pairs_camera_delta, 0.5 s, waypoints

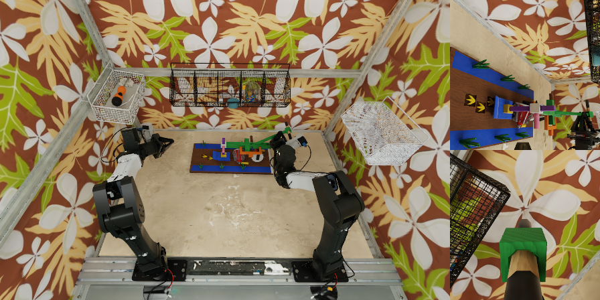R 263 -75 917, 17 -79 58, 56 56 60, 12. L -246 -40 887, 64 -31 70, 45 -59 -67, 0. Camera 874, 1 -63 -78

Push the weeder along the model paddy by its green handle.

R: position x=+22 y=+1 z=+2 rotation rx=+0.6 ry=+0.0 rz=+0.4 grip=-12 | L: position x=+0 y=+0 z=+0 rotation rx=+0.1 ry=+0.0 rz=+0.1
